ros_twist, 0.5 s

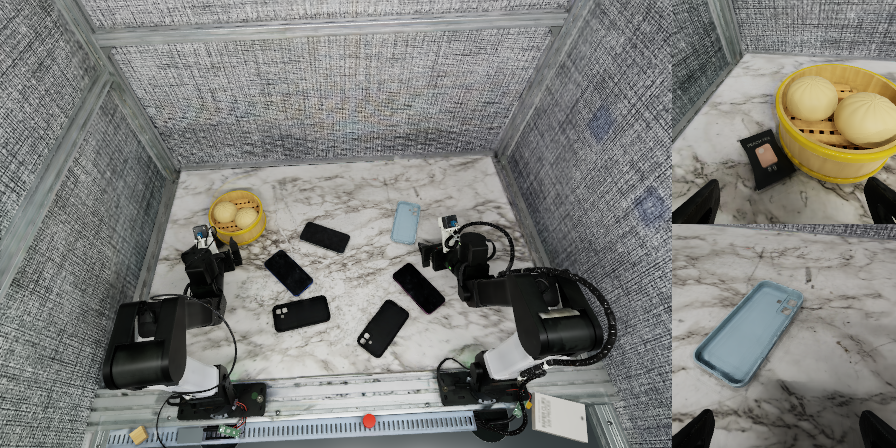R 371 -265 59, 83 18 -52, 20 -98 -2, 94. L 378 353 99, 91 21 -36, 21 -98 -4, 94. Camera -117 21 921, 55 -1 -83, -5 -100 -3

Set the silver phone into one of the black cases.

right_twist: {linear: {x: -0.003, y: 0.099, z: 0.010}, angular: {x: -0.04, y: 0.06, z: 0.53}}
right_gripper: {position: 0.094}
left_twist: {linear: {x: 0.000, y: 0.000, z: 0.000}, angular: {x: 0.00, y: 0.00, z: 0.00}}
left_gripper: {position: 0.094}
